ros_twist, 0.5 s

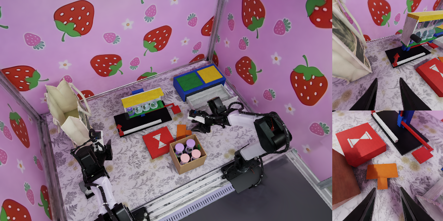R 284 -187 67, 41 59 -70, 84 -55 2, 48. L 345 268 163, 82 -39 -42, -43 -90 0, 45. Camera -185 196 1096, 50 -24 -83, -43 -90 -1

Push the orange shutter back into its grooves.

right_twist: {linear: {x: -0.015, y: -0.003, z: -0.025}, angular: {x: -0.01, y: 0.06, z: 0.04}}
right_gripper: {position: 0.048}
left_twist: {linear: {x: 0.000, y: 0.000, z: 0.000}, angular: {x: 0.00, y: 0.00, z: 0.00}}
left_gripper: {position: 0.046}
